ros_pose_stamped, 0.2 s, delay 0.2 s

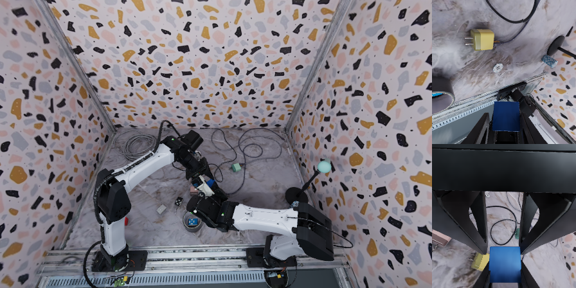R 242 -65 173, 91 1 -41, 26 -79 56, 29. L 266 -47 185, -19 -59 -78, 25 -80 54, 37. Camera -135 -52 887, 65 -4 -76, -3 -100 3
right_pose: {position: {x: 0.2416, y: -0.0651, z: 0.1734}, orientation: {x: 0.793, y: 0.277, z: 0.514, w: 0.176}}
right_gripper: {position: 0.0287}
left_pose: {position: {x: 0.2659, y: -0.0466, z: 0.1848}, orientation: {x: 0.940, y: 0.090, z: -0.133, w: 0.302}}
left_gripper: {position: 0.0374}

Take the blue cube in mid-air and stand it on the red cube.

right_pose: {position: {x: 0.2416, y: -0.0651, z: 0.1734}, orientation: {x: 0.792, y: 0.277, z: 0.514, w: 0.175}}
right_gripper: {position: 0.0239}
left_pose: {position: {x: 0.2655, y: -0.0471, z: 0.1850}, orientation: {x: 0.939, y: 0.089, z: -0.132, w: 0.304}}
left_gripper: {position: 0.0219}
